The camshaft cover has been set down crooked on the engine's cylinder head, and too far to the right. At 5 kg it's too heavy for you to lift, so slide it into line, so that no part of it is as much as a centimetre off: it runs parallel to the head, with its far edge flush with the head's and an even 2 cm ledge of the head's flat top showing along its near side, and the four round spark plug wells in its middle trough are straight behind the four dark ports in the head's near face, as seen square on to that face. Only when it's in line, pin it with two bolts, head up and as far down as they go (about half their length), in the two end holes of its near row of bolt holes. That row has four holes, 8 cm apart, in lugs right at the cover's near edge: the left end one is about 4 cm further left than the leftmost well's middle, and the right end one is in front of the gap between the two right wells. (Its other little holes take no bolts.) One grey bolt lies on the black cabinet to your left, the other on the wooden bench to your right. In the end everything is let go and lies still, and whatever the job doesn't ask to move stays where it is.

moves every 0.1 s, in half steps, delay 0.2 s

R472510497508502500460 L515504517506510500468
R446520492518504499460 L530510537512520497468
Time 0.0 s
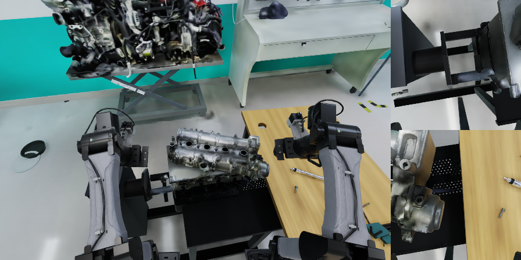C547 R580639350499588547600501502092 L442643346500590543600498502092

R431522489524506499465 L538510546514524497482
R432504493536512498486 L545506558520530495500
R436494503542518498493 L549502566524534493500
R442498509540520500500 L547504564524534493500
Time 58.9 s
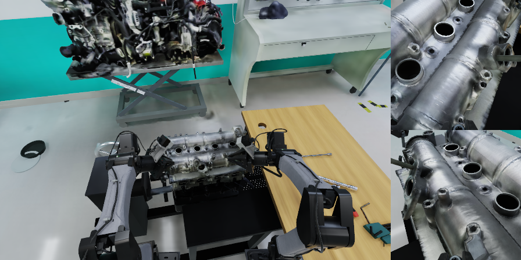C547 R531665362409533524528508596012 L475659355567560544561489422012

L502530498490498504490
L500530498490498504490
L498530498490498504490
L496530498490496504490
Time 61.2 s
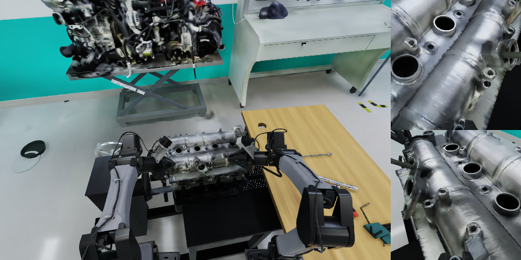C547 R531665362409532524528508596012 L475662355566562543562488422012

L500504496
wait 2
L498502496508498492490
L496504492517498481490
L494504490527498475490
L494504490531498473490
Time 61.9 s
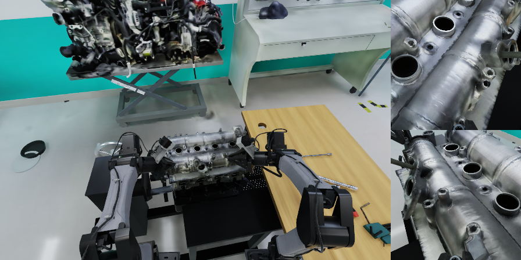C547 R531665362409532524528508596012 L475662355568559544561488422012

L496504490527498475490
L496506490523496475490
L498500494517498481490
L500496496513498487490
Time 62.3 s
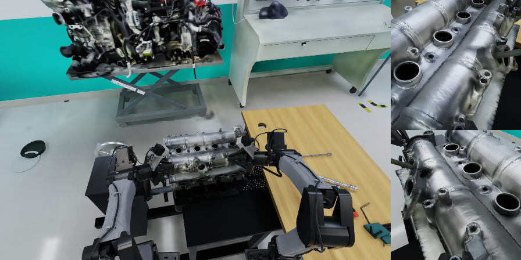C547 R531665362409532524528508596012 L474664354575542552560494420012

L500498500506498492490
hold
hold
hold
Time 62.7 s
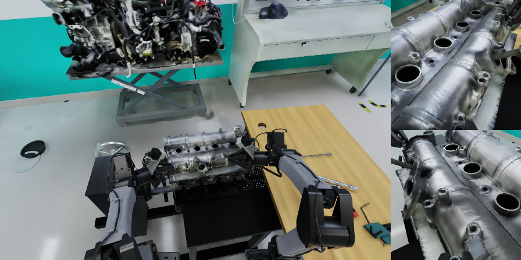C547 R531665362409532524528508596012 L474664353577533555559495420012

hold
hold
hold
R498496502502498500514 L498500498500498502514
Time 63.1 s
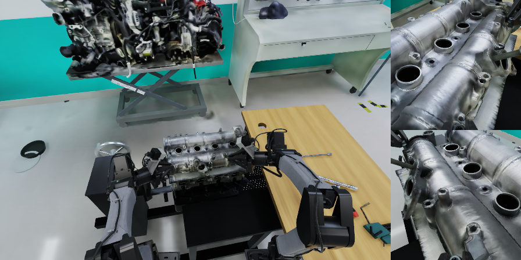C547 R531665362409532524528508596012 L474664353577532555559495420012

R494496502500498502512 L496502498500498502512
R496496502500498502510 L496502498500498502510
R498496510 L496492504
R508466508 L488462499506500504500
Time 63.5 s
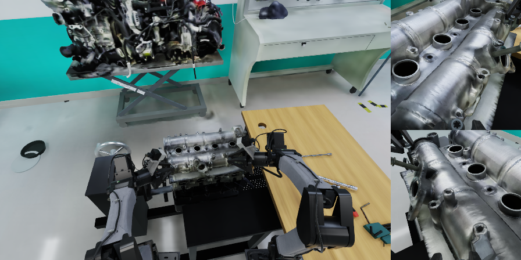C547 R531665361408531523527510596022 L474665353577534554560492420023

R520438505506502498500 L480432493506500504500
R546410498506502498500 L459402478508500504500
R570386489508500500500 L447378468514504503500
R559410481 L465404468514508501500
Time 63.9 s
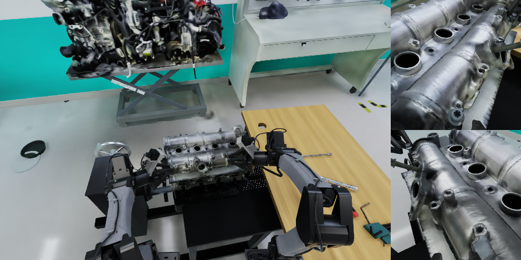C547 R531663361408532522527511596022 L471664351575537555562489422023

R531444471 L497436470512512495500
R502470464496494508500 L519460477512514493500
R497468474498496508500 L518458489516512495500
R499466482502498508500 L512454497520510497500
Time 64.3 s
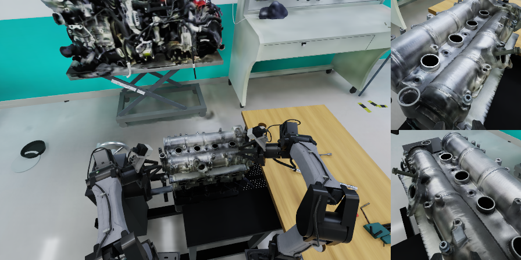C547 R540655362410535525529507595022 L463655349573540556564490424023

R499464484502498508500 L510452502522508497500
R499464488504498508500 L508454506520508497500
R498466490506498506500 L506464504516506497500
R498472494506498504500 L504476502512504499500
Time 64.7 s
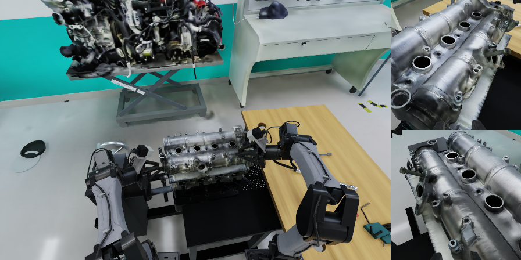C547 R539654360409534523528509596022 L464654347575538555562490422023

R500482496 L502490500
R502488496 L500496500
R502492498
hold
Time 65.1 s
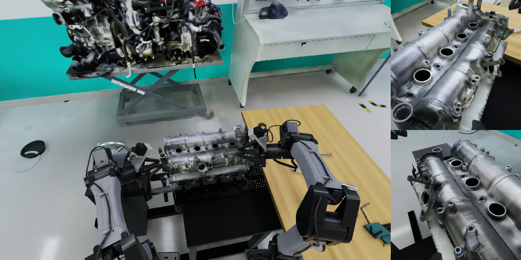C547 R539651360408532522526509596022 L465650348576534555560494420023

hold
R502502504
R502502504
hold
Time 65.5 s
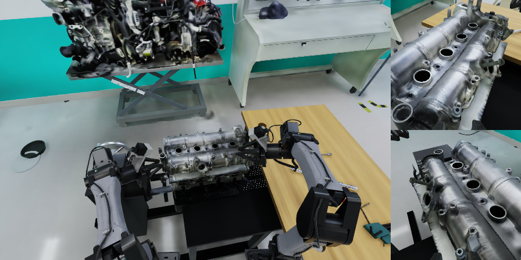C547 R539650359408531522526508596022 L465650348577533555560494420023

hold
hold
hold
hold
hold
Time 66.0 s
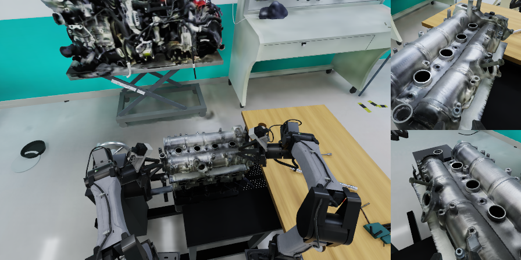C547 R539650359408531522526508596022 L465650348576533555560494420023

hold
hold
hold
hold
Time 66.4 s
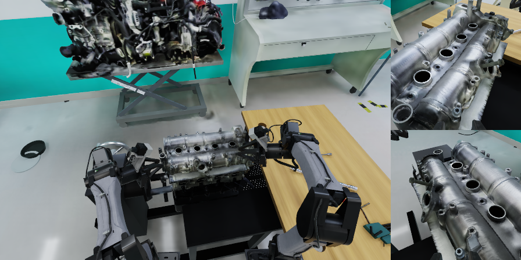C547 R539650359408531522526508596022 L465650348576533555560494420023

hold
hold
hold
hold
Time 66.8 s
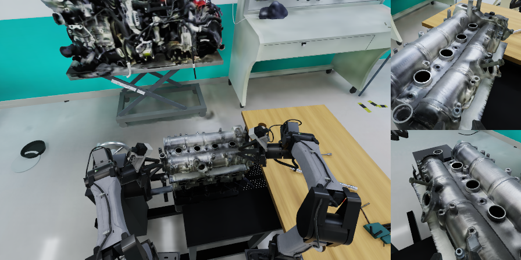C547 R539650359408531522526508596022 L465650348576533555560494420023

done
